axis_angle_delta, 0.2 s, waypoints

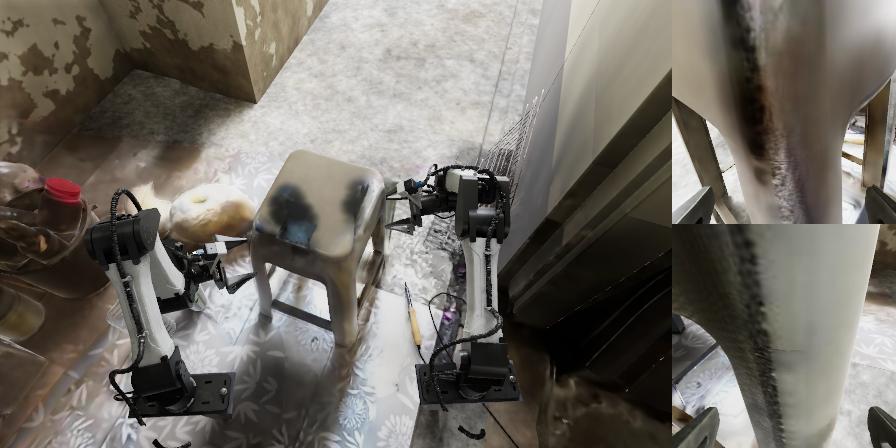R 457 -183 313, 1 97 -24, 100 -1 1, 93. L 317 191 341, 31 -95 -6, -95 -31 -10, 93. Camera -128 -29 1219, 52 -1 -85, -4 -100 -1

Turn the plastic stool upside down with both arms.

right position: 0.6 3.5 0.3; rotation: 0.95 -0.28 0.15 7.3; gripper: 9.4
left position: 0.8 -3.3 -2.4; rotation: 0.22 0.95 0.23 9.4; gripper: 9.4
